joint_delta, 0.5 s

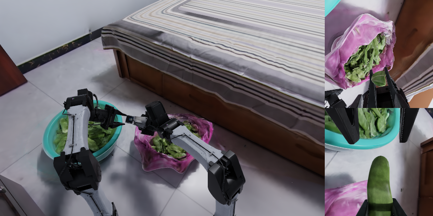R joints 39 107 92 -23 -9 -48, 401 136 231, 51 62 -59, 83 -18 53, 28. L joints 16 106 108 -83 51 -46, 389 210 270, 32 -71 -62, 71 -25 66, 39. Camera -88 12 890, 67 2 -75, 2 -100 0

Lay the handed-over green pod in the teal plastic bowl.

R500500501500500500499 L456449421606458422499
